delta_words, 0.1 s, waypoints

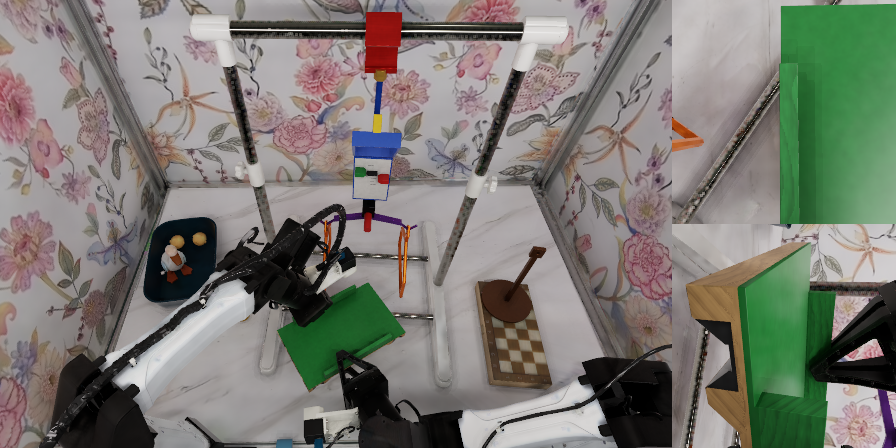R 12 711 263, -49 22 84, -9 -98 20, 42. L -29 703 380, 42 87 25, 51 -1 -86, 7. Camera 887, 0 77 64, 100 0 0

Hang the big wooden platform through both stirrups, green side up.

R left 2 away 1 tipaway 1 ccw 1 tipright 1 open 1 L right 1 tipaway 0 close 7
